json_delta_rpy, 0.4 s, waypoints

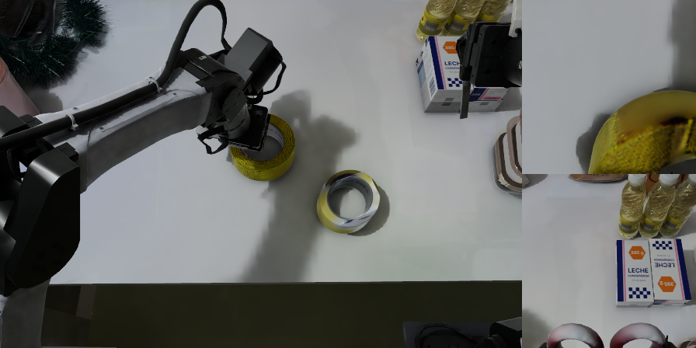R 359 -300 267, 75 -5 -66, -6 -100 1, 60. L 381 26 43, 28 -7 -96, -29 -96 -1, 61. Camera 9 -7 699, 41 0 -91, -5 -100 -2

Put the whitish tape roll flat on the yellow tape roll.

{"right": {"position": {"x": -0.1, "y": 0.0, "z": -0.2}, "rotation": {"roll": -0.1, "pitch": 0.1, "yaw": 0.0}, "grip": 0.21}, "left": {"position": {"x": -7.7, "y": -5.5, "z": 54.6}, "rotation": {"roll": 0.3, "pitch": 0.4, "yaw": 0.0}, "grip": 0.68}}
